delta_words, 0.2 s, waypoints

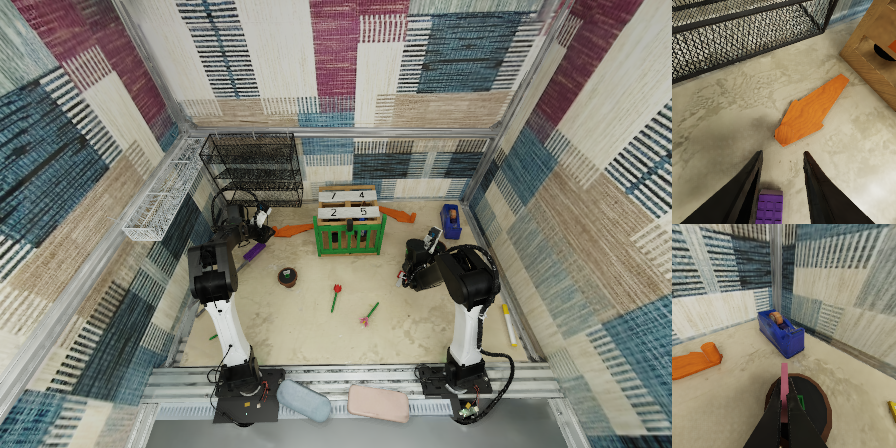R 364 816 575, 68 17 72, 73 -2 -68, 5. L -301 835 658, 37 71 61, 87 -2 -50, 41. Camera 897, -2 77 64, 100 2 0

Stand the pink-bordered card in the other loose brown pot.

R down 1 tipaway 0 open 24 L up 1 tipaway 0 open 1
